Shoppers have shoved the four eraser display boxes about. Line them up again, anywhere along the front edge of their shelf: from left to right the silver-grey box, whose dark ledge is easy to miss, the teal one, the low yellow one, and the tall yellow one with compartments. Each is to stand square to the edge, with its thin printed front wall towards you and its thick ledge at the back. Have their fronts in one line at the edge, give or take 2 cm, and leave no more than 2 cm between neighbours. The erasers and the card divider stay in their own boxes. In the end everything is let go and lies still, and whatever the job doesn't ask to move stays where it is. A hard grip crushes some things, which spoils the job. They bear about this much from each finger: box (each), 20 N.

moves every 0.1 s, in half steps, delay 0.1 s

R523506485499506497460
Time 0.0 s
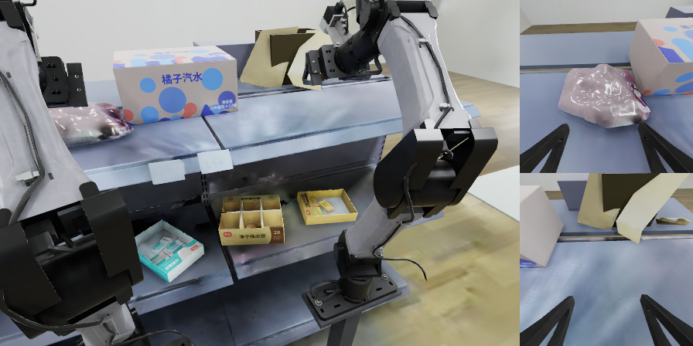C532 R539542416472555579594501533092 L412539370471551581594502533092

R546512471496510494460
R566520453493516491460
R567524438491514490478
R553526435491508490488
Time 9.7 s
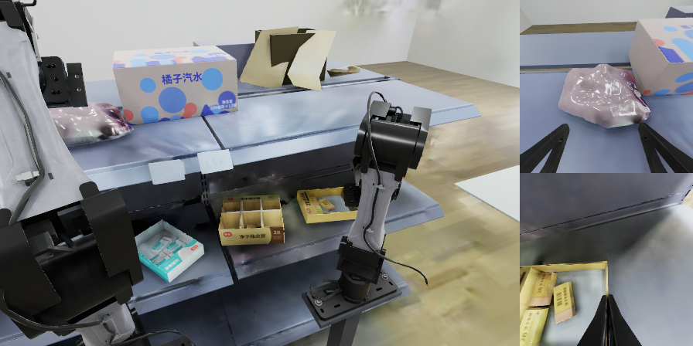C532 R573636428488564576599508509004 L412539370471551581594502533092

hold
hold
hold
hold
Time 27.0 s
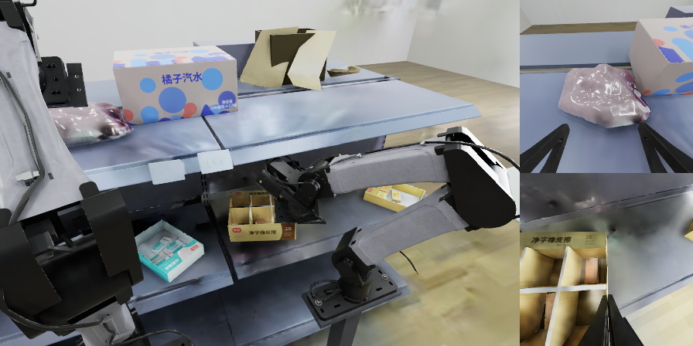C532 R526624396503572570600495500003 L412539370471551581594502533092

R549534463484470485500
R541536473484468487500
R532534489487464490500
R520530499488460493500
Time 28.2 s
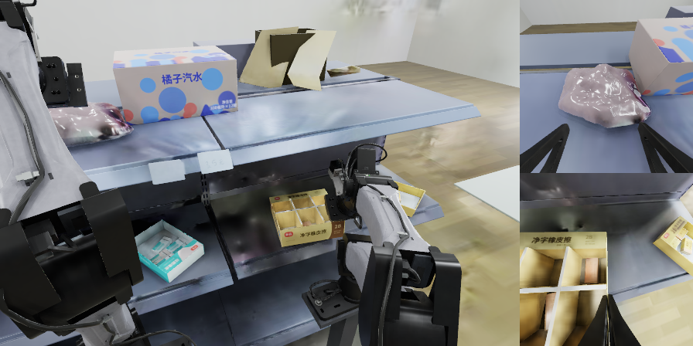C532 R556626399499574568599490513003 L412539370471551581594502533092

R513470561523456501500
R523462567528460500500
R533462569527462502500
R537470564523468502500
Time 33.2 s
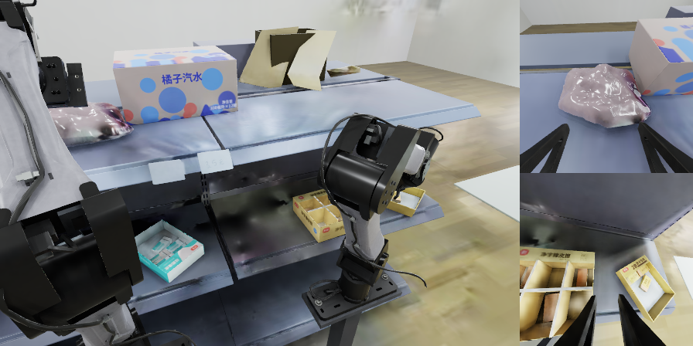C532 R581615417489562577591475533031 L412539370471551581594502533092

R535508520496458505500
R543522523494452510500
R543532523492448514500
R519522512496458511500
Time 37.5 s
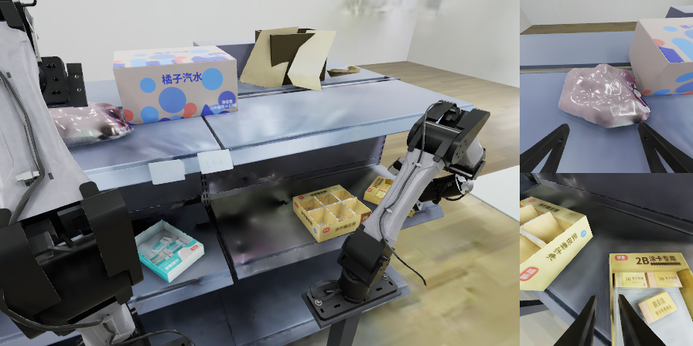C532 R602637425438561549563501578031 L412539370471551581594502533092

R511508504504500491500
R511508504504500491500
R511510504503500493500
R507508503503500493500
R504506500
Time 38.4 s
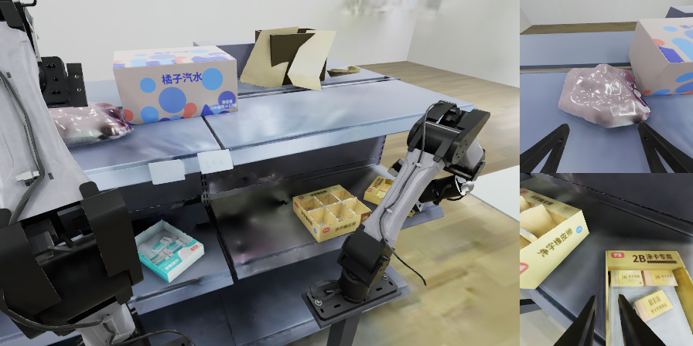C532 R603639426440562551563497578031 L412539370471551581594502533092

hold
hold
hold
hold
hold
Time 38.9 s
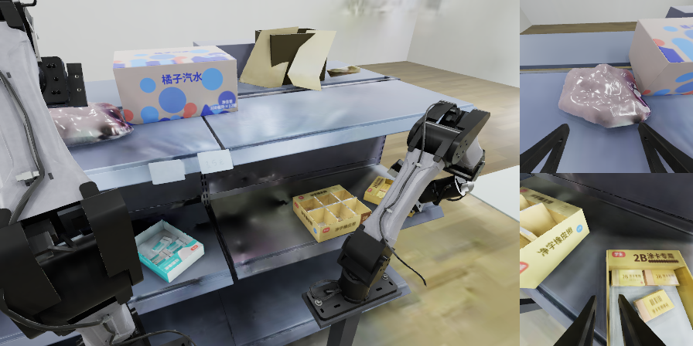C532 R603639426440563550563497578031 L412539370471551581594502533092

hold
R500496500500500500474
R500496500500500500474
R500496500500500500488
R500496500
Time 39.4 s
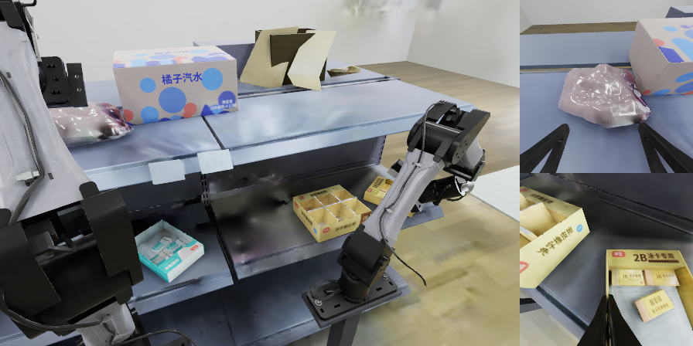C532 R603639426440563550563498578004 L412539370471552581594502533092

R500496500
R500496500
R500490500
R500482500
R500476500
R500468500
R500470500
R500470500
R501470503
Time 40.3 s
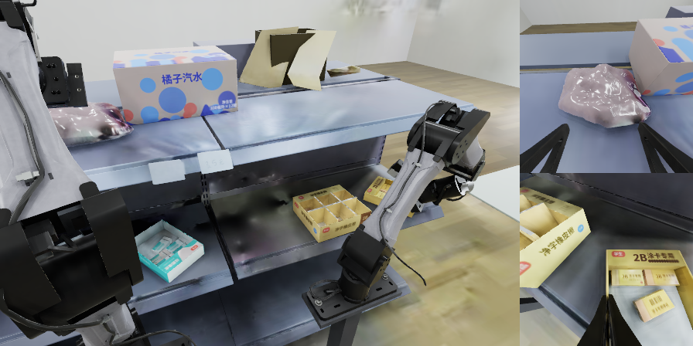C532 R603639425440563549562498578004 L412539370471552581594502533092

R503472503
R503472503
R502472505
R502474505
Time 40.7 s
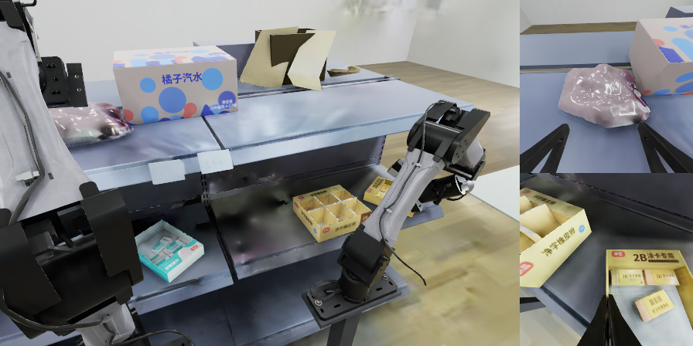C532 R603638425440563549562499578004 L412539370471552581594502533092

R502480505
R500490504
R499498504
hold
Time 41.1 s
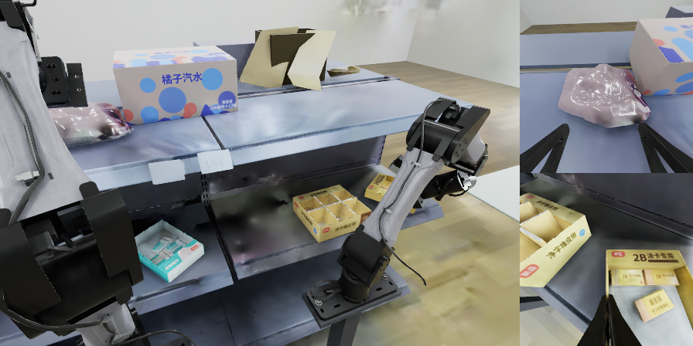C532 R603635425441564549562498578004 L412539370471552581594502533092

hold
R490480503500508504500
R480462501500516506500
R462434494502522507500
R448420490502524505500
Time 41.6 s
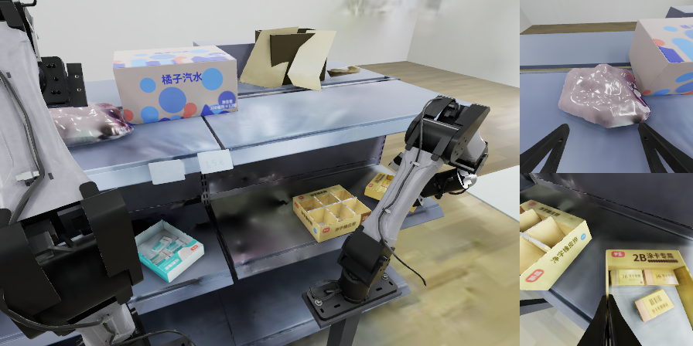C532 R602632425441563551565500576004 L412539370471552581594502533092

R437418486506524502500
R430426486506524500500
R426452486506520500500
R429470489505514498500
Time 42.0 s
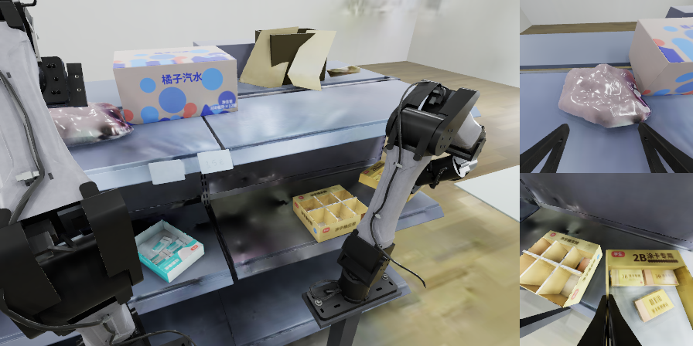C532 R591617419448562558574500567004 L412539370471552581594502533092

R431494490504512500500
R430508488504512500500
R443512493505510498500
R445510493505508498500
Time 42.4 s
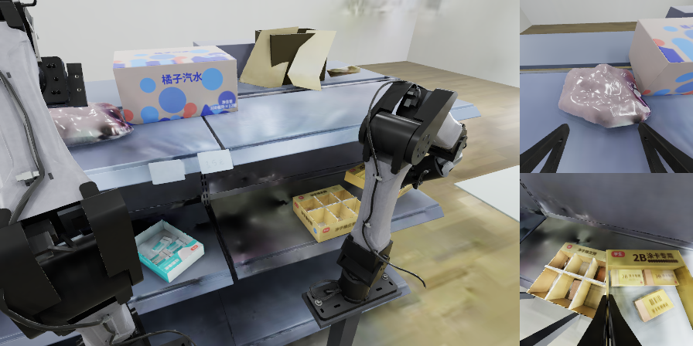C532 R577614413451563560578502562004 L412539370471552581594502533092

R445510493503508497500
R439512487503508499500
R436514482501510498500
R440516479497512497500
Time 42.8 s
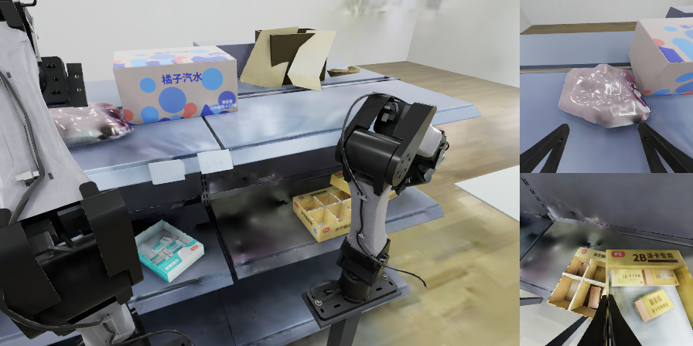C532 R565614408451562562581504559004 L412539370471552581594502533092

R444520478495514496500
R447522477494516493500
R450524474494518493500
R459524478495520492500
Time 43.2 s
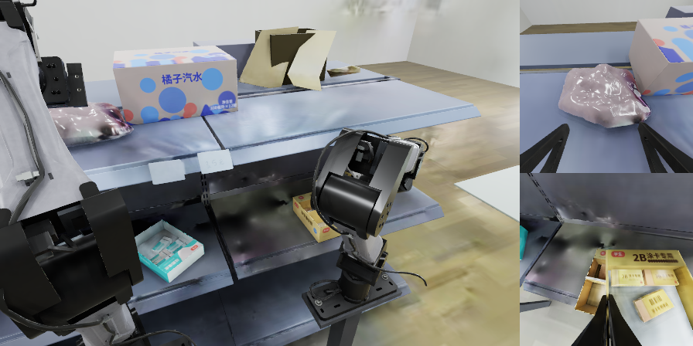C532 R551614401453563562583507556004 L412539370471552581594502533092

R461522478497520490500
R459522478497522490500
R477518489499520491500
R487510501503522493500
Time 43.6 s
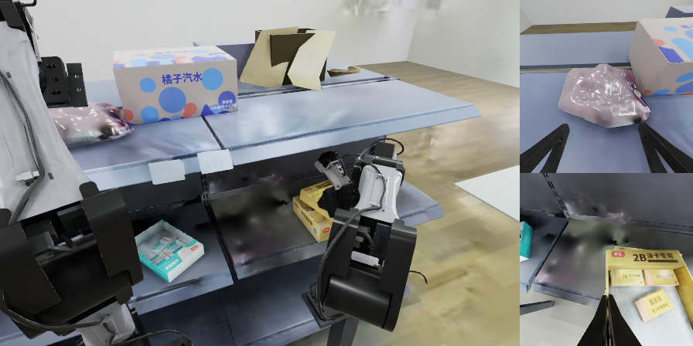C532 R539616394456565563584503555004 L412539370471552581594502533092

R496506511505524491500
R486498518513520490500
R483484532518522492500
R482478540519526495500
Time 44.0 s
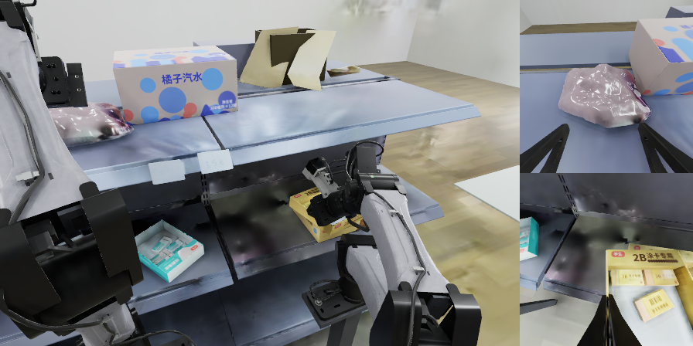C532 R532618388457566561583503556004 L412539370471552581594502533092

R477470547527530498500
R468468550531530503500
R459466550535532509500
R449456553535534516500
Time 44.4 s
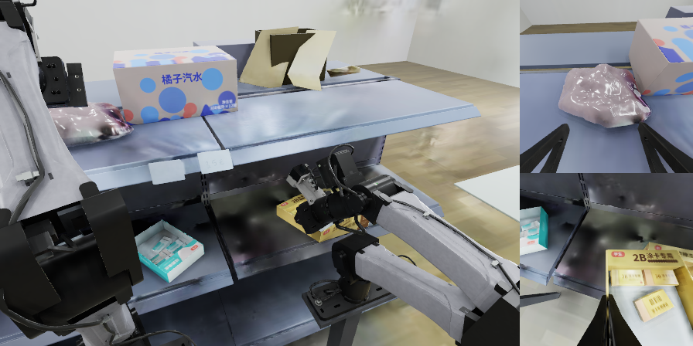C532 R524620384456569557580501561004 L412539370471552581594502533092

R435446552531534521500
R452444556528536522500
R444436555529536524500
R429424550530534529500
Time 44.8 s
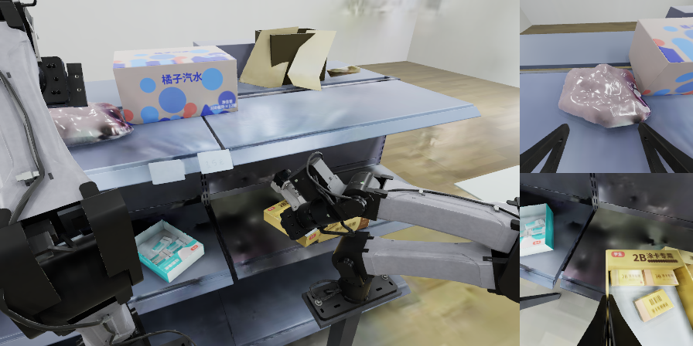C532 R516621382458569558580499560004 L412539370471552581594502533092

R419422542528526528500
R411430541527524530500
R411442541526526532500
R412460543524526531500
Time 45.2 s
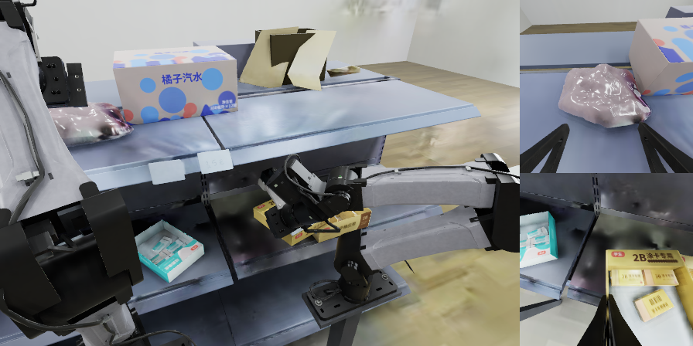C532 R508620382460569560582497557004 L412539370471552581594502533092

R416472549524528533500
R432486564525536535500
R444500573527538536500
R468518576525538529500
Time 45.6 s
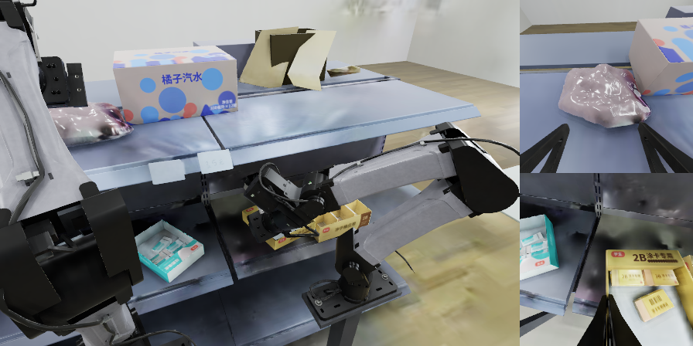C532 R499625384464569563586498552004 L412539370471552581594502533092

R489524573525536523500
R495510567526532521500
R497498557525524518500
R501494552524520516500
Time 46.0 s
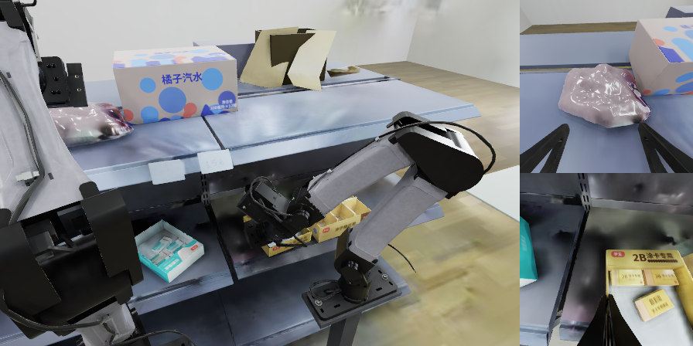C532 R499635390470569566590498543004 L412539370471552581594502533092

R506494545523518511500
R504494538522514509500
R505492532521512506500
R509492531519512505500
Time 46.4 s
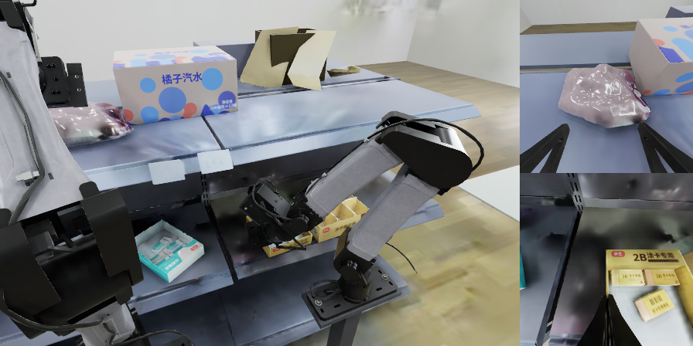C532 R500637392471568568592499540004 L412539370471552581594502533092

R513494528518512503500
R515498527517510500500
R514500525517510500500
R515500523515510499500
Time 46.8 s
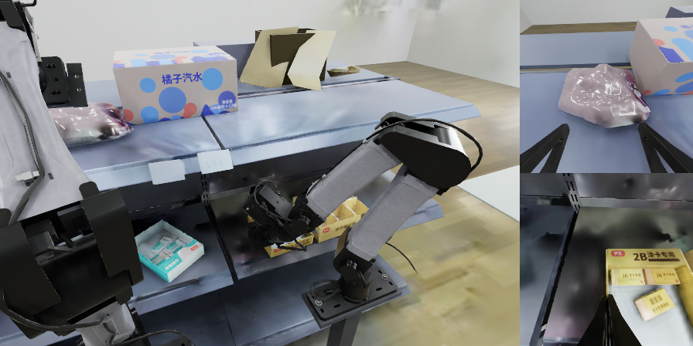C532 R502638393472567568592499539004 L412539370471552581594502533092

R513498522514508501500
R511496521514508501500
R509494521516508502500
R507494520516508502500
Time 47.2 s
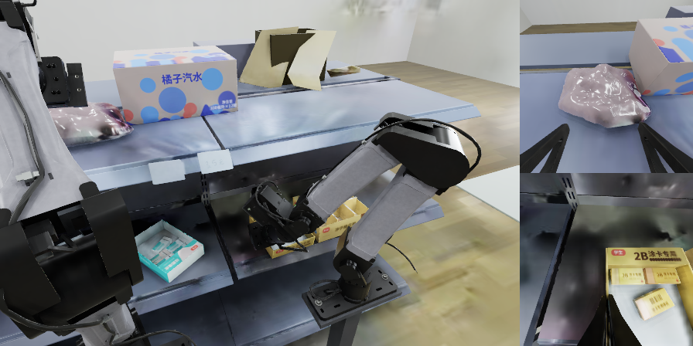C532 R502639393473568568592498538004 L412539370471552581594502533092

R507494520516508502500
R507494520516508502500
R507494520514508501500
R507494516513508501500
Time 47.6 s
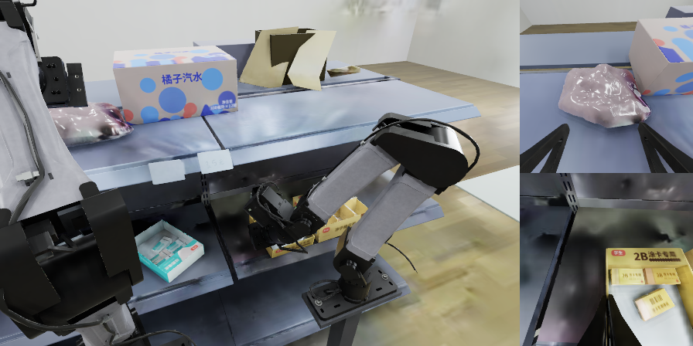C532 R502639394472566570592498538004 L412539370471552581594502533092

R508494514509508499500
R505494508507506498500
R504494506
R500494504
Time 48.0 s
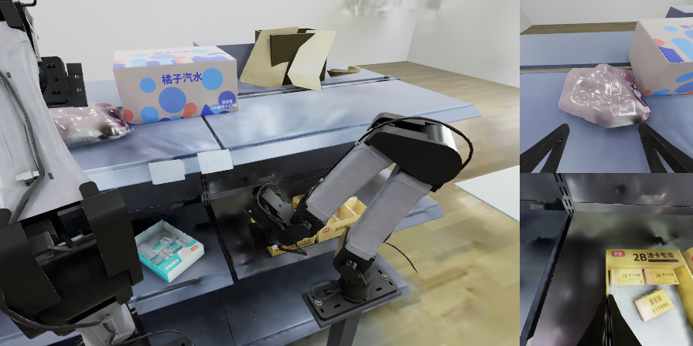C532 R503639395475563573593496535004 L412539370471552581594502533092

R497494501
R496494500
R494494500
R494496500
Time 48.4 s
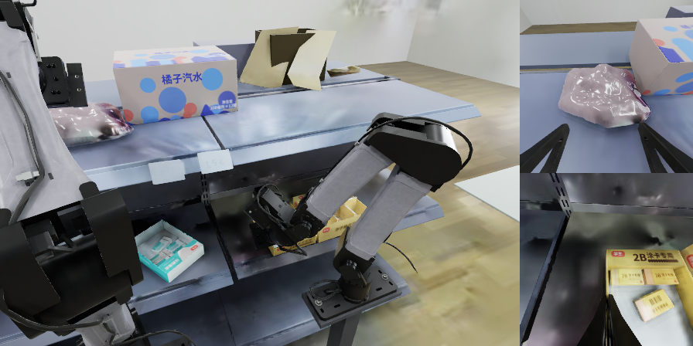C532 R504639396476563574594495534004 L412539370471552581594502533092

R494496500
R496496500
R496496500
R496496500
R496496500499500502528
R495496502499500502528
R496496500499500504516
R494496500
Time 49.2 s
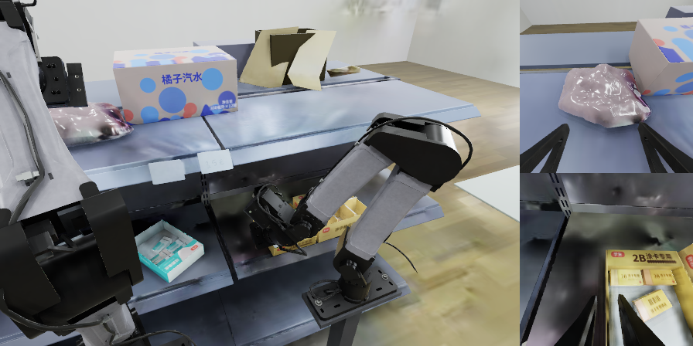C532 R504639396476562574594495534031 L412539370471552581594502533092

R494496500
R494496500
R492480499
R491462501
R496448500
R508450497
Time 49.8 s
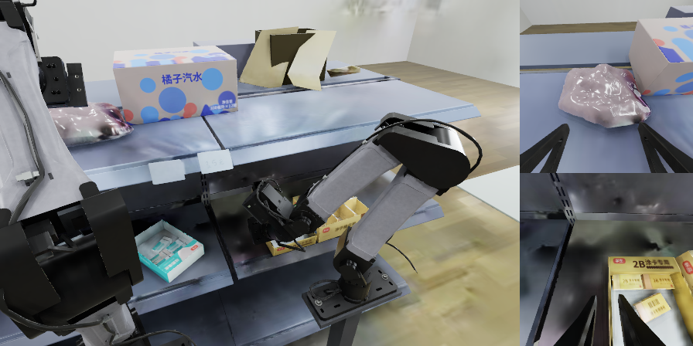C532 R502634397474560575594498534031 L412539370471552581594502533092

R511470487495498492500
R510484480494496487500
R495496470494492487500
R478494462497488490500
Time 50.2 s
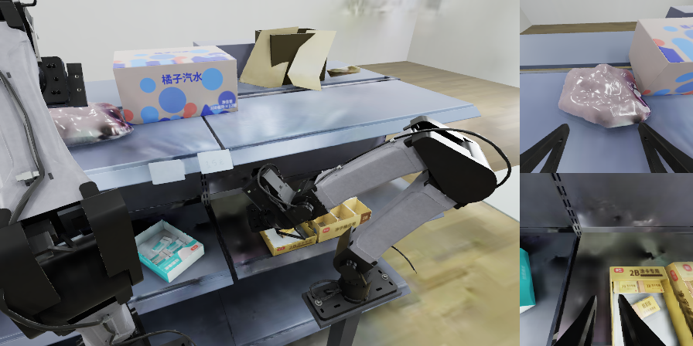C532 R501625396472560575594499535031 L412539370471552581594502533092

R456494459500486494500
R442496462501486496500
R431502467501486496500
R425504471503486499500
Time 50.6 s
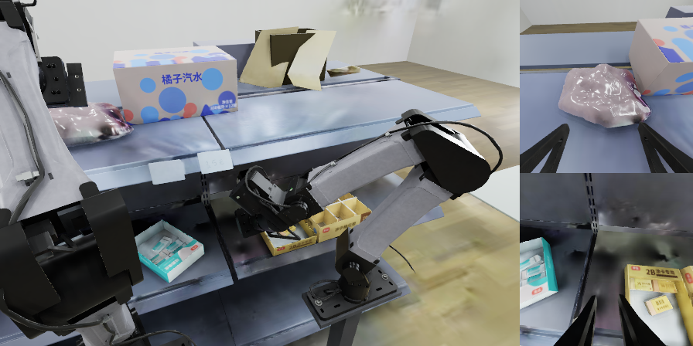C532 R492623390466560572590498545031 L412539370471552581594502533092

R426500475504486501500
R418496479504486506500
R412494478503486508500
R408494477505484508500
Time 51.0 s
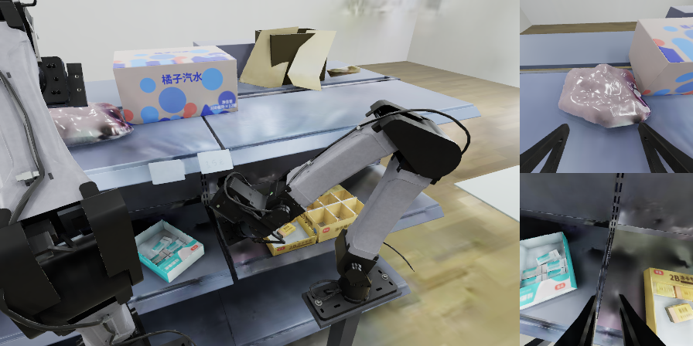C532 R481624385461561569585496552031 L412539370471552581594502533092

R406496476505482508500
R404498476503482508500
R404500476504482506500
R401502472504480506500
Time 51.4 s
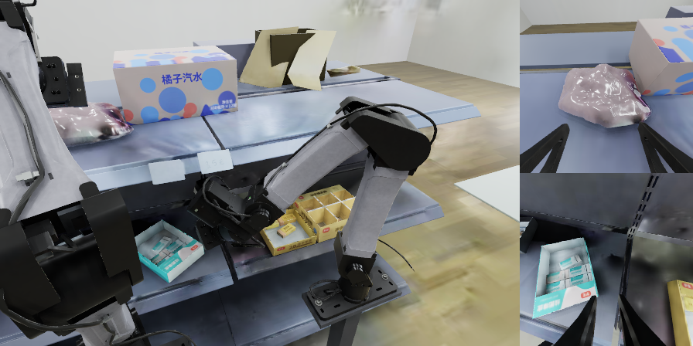C532 R468624382454559567582498558031 L412539370471552581594502533092

R401506468502478505500
R407508470500476504500
R402510470500476504500
R400510470500474504500
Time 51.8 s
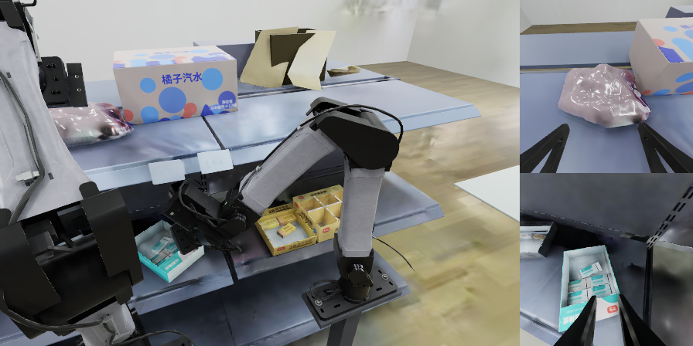C532 R454623379448557564577499564031 L412539370471552581594502533092

R405512469500474504500
R409516469499474504500
R417518472497474503500
R420520473497476501500
